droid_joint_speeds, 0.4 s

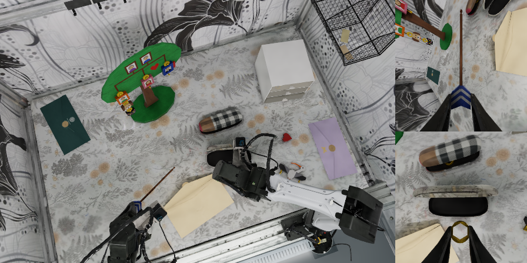R joints 50 88 56 -42 24 62, 251 -110 84, 47 -7 -88, -25 -97 -5, 31. L joints -24 38 43 -51 -4 50, 205 232 191, 67 -19 -71, -72 -38 -58, 31. Camera 116 69 1112, 27 -9 -96, -31 -95 0

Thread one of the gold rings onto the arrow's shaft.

[-0.28, -0.06, 0.05, 0.23, -0.71, -0.08, 1.00, 0.00, 0.00, 0.00, 0.00, 0.00, 0.00, 1.00]
